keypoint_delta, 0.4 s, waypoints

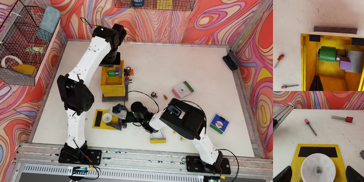R -142 813 290, -97 24 8, 8 -2 100, 78. L -146 668 512, -22 95 20, 97 21 9, 0. Camera 853, 0 88 48, 100 0 0

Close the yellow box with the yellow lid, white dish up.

R487508499501503496503507505 L500500500
